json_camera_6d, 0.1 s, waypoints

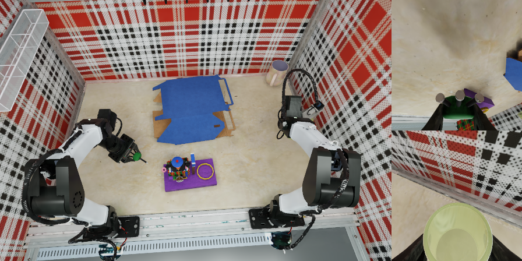R 440 -33 877, 66 -5 74, 49 78 -38, 66. L -247 102 860, 41 44 80, 52 -83 19, 37. Camera 874, 0 -52 -86
{"right": {"position": [0.440, -0.033, 0.877], "rotation": [0.560, -0.624, -0.545, 0.494, 0.780, -0.384], "gripper": 0.066}, "left": {"position": [-0.247, 0.102, 0.860], "rotation": [-0.749, -0.339, 0.569, 0.522, -0.831, 0.191], "gripper": 0.037}}

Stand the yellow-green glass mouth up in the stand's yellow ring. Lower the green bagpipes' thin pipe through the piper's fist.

{"right": {"position": [0.417, -0.022, 0.880], "rotation": [0.734, -0.609, -0.300, 0.485, 0.780, -0.396], "gripper": 0.056}, "left": {"position": [-0.234, 0.095, 0.840], "rotation": [-0.532, -0.659, 0.531, 0.710, -0.689, -0.144], "gripper": 0.026}}
